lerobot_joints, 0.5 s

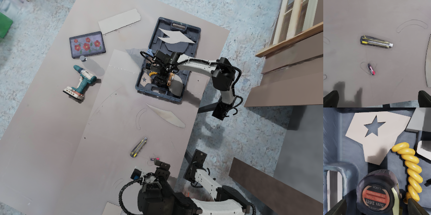R joints -1 124 96 -47 -18 -10, 475 -185 65, 26 30 -92, 24 -94 -24, 75. L joints 13 78 99 -83 6 12, 280 278 316, 47 0 -88, -1 -100 0, 94. Camera 337 56 938, 4 -8 -100, -90 -45 0
{"right_j1.pos": -1.0, "right_j2.pos": 123.7, "right_j3.pos": 96.3, "right_j4.pos": -47.0, "right_j5.pos": -17.5, "right_j6.pos": -10.1, "right_grip.pos": 79, "left_j1.pos": 13.2, "left_j2.pos": 77.5, "left_j3.pos": 98.5, "left_j4.pos": -83.4, "left_j5.pos": 6.2, "left_j6.pos": 12.3, "left_grip.pos": 100}

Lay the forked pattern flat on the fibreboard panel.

{"right_j1.pos": -9.6, "right_j2.pos": 118.9, "right_j3.pos": 97.6, "right_j4.pos": -53.2, "right_j5.pos": -16.9, "right_j6.pos": -16.9, "right_grip.pos": 79, "left_j1.pos": 13.2, "left_j2.pos": 77.5, "left_j3.pos": 98.5, "left_j4.pos": -83.4, "left_j5.pos": 6.2, "left_j6.pos": 12.3, "left_grip.pos": 100}
